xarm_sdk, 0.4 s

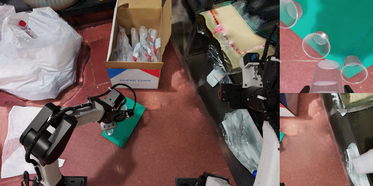R 272 -324 466, 50 -1 -87, 1 -100 1, 94. L 286 110 99, 12 2 -99, -96 -24 -12, 37. Camera 17 -36 1055, 39 1 -92, 1 -100 0
right.set_servo_cartesian([272.3, -324.4, 466.4, 179.1, -29.9, 1.3])
right.set_gripper_position(850)
left.set_servo_cartesian([285.6, 109.7, 98.7, -173.1, -0.3, -76.3])
left.set_gripper_position(336)

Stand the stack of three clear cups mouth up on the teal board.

right.set_servo_cartesian([272.2, -324.2, 466.6, 179.1, -29.9, 1.3])
left.set_servo_cartesian([240.6, 88.0, 107.2, -175.2, 18.4, -92.2])
left.set_gripper_position(320)
